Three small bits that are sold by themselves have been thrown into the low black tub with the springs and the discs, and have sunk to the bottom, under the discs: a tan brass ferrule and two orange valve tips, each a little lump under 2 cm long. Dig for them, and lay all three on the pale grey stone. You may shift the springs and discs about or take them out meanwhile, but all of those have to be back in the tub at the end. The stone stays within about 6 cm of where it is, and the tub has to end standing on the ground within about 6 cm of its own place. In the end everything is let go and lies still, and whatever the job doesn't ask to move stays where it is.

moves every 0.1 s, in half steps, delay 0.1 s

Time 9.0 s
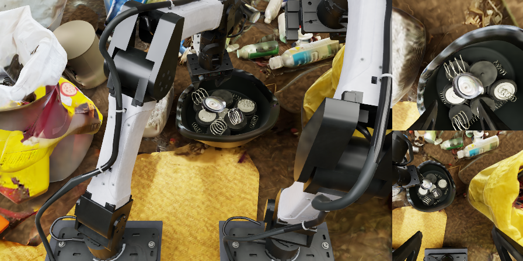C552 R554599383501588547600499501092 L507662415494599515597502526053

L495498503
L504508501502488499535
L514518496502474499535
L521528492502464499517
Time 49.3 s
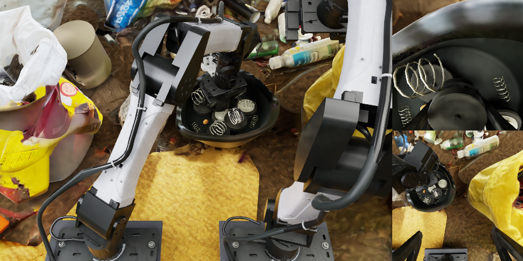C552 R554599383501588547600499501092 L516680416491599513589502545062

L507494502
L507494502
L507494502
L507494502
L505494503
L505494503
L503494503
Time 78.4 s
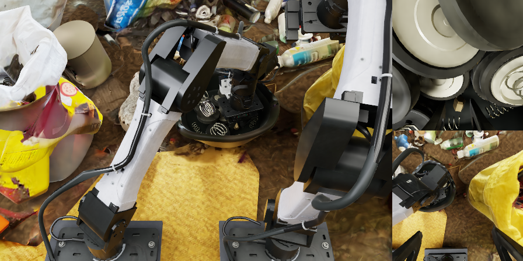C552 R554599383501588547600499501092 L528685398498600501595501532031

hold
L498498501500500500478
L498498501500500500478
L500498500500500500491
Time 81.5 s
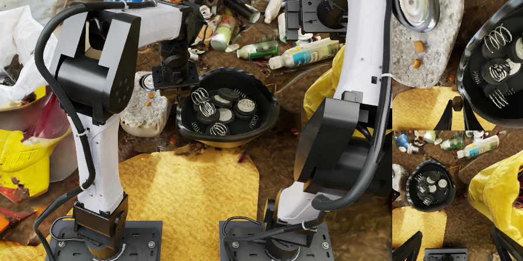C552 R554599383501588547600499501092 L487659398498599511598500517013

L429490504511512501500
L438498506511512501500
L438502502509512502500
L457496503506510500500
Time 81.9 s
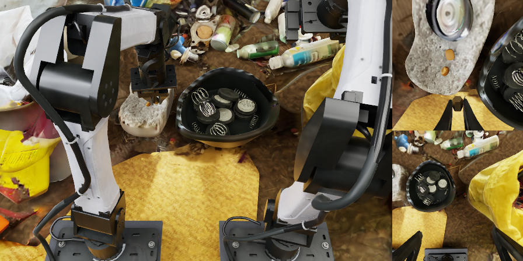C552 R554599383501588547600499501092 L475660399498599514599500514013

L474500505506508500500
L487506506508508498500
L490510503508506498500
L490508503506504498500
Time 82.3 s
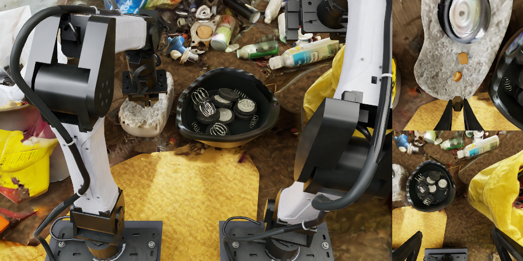C552 R554599383501588547600499501092 L470663399497599516600501510013

L493504504506502498500
L493502506505500497500
L493504504
L493506504503500497500
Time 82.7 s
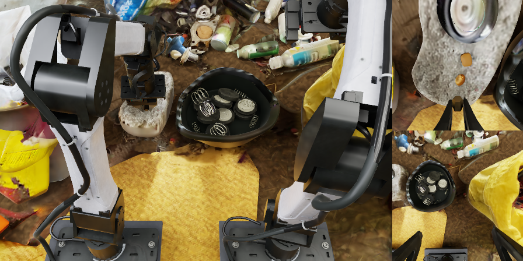C552 R554599383501588547600499501092 L469666398497598517600501508013

L495506503
L497502503
hold
hold
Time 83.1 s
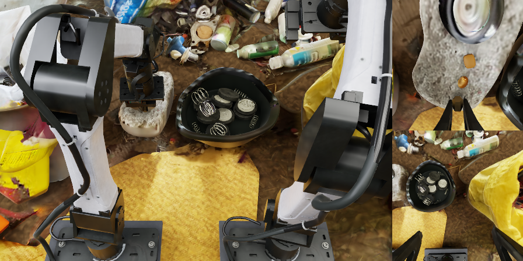C552 R554599383501588547600499501092 L469667399497598518600501508013

hold
hold
hold
hold
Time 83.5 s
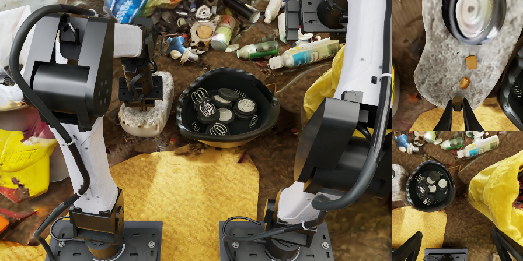C552 R554599383501588547600499501092 L468667399497598518600501508013

hold
hold
L503486512506500498540
L504476524510500499540
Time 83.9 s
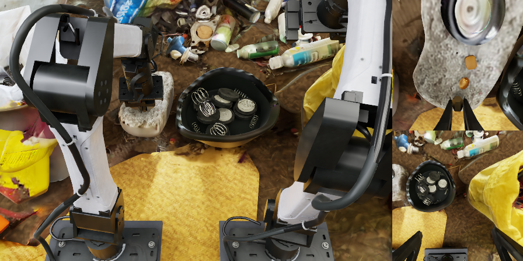C552 R554599383501588547600499501092 L468667399498598518600501508022

L505456534512502499540
L505438542514504498529
L505420550512510499518
L505412548506514500505
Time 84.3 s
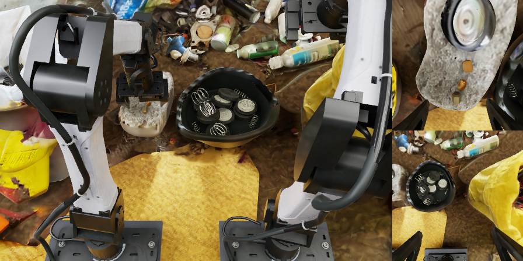C552 R554599383501588547600499501092 L469663401498598520600500507078

L506424561500520500500
L505444573494524502500
L505478581488526501500
L506496579486526502500
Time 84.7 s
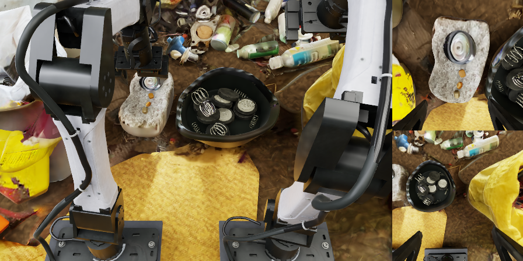C552 R554599383501588547600499501092 L469652410500598517600501498080

L508498570490524501500
L507506558496520499500
L506510546500516500500
L505514536498514501500
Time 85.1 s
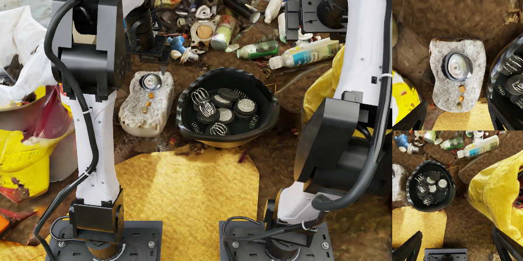C552 R554599383501588547600499501092 L469653420501599511599501488080

L505514528498512501500
L505512526498510499500
L504510524498508499500
L502508524498506499500
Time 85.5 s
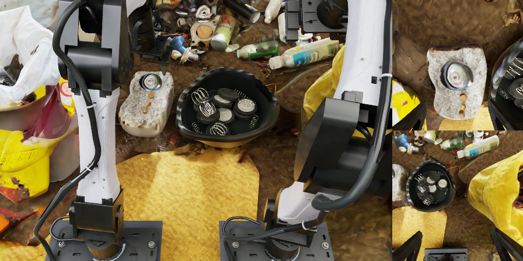C552 R554599383501588547600499501092 L470656423501600509598500482080

L504510522498506501500
L504510522
L504506515
L503502512
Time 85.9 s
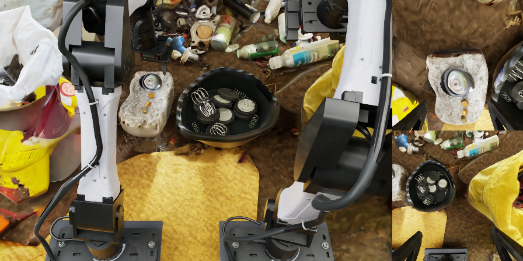C552 R554599383501588547600499501092 L470658425502600508598500480080

L503498510
L503498510
L503498510
L503498510
L502500508
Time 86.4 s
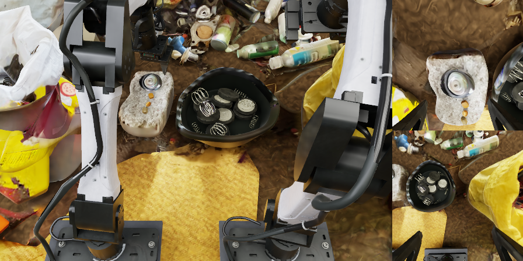C552 R554599383501588547600499501092 L470658426502600509598500479080

hold
hold
hold
hold
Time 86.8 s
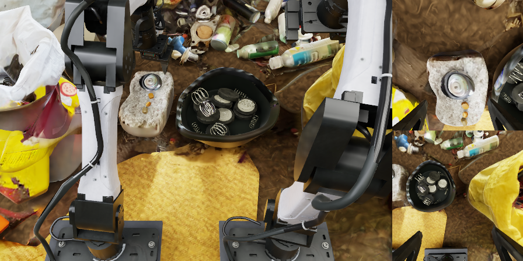C552 R554599383501588547600499501092 L470658427502600508598500479080

hold
L498518494
L497532490
L496540485
L494538479
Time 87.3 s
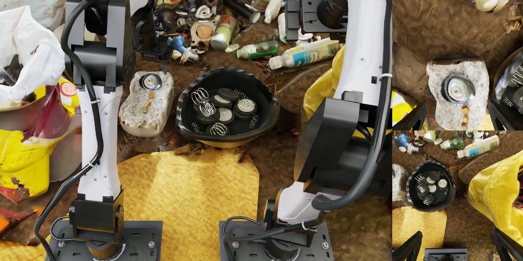C552 R554599383501588547600499501092 L470660427502600510598500479080

L496528485
L497524488
L497524488
L497522488
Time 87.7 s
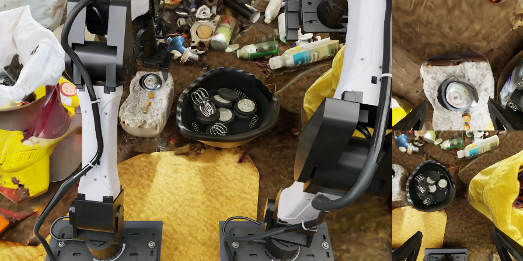C552 R554599383501588547600499501092 L470665427502600509598500479080

L497524488
L496526493
L496524493
L497524490
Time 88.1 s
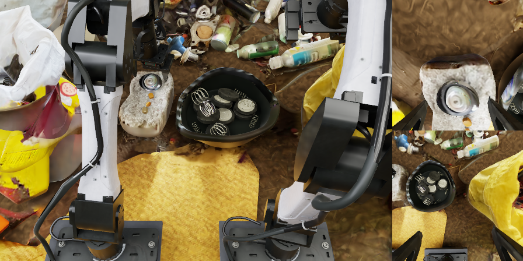C552 R554599383501588547600499501092 L470666427502599510598500479080

L497520488
L496516491
L497514490
L497514490
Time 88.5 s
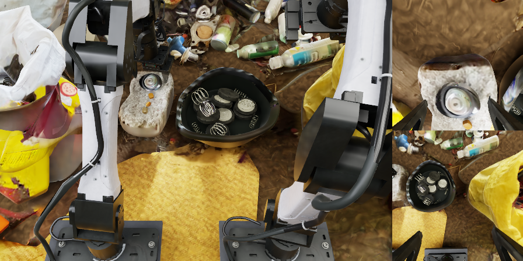C552 R554599383501588547600499501092 L470667427502600510598500479080

L497514488
L496510493
L497504497
hold
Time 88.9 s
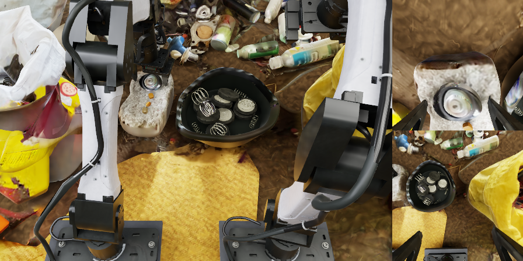C552 R554599383501588547600499501092 L470669426502600508598500479080

hold
L498500499500500500471
L498500499500500500471
L496498499501500502486
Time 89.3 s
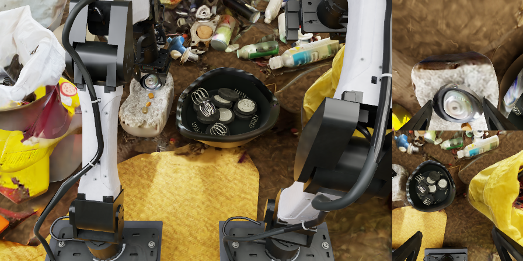C552 R554599383501588547600499501092 L471669426503600508598499479065

L494498500501500502489
L494498500501500502489
L496498499501500502489
L496480516507500502490
L498462530515500500490
L501430541518498499490
L501400551525498500490
L526396528518494499490
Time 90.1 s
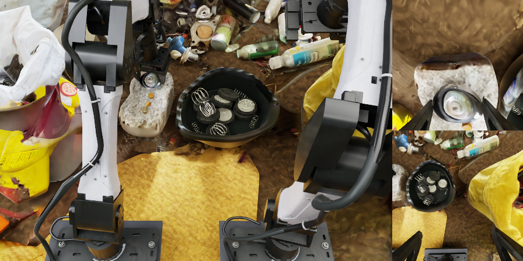C552 R554599383501588547600499501092 L470666428503599510598499479064

L550410495508492498490
L560420476503488497490
L581430477505488497490
L589436476508486498490
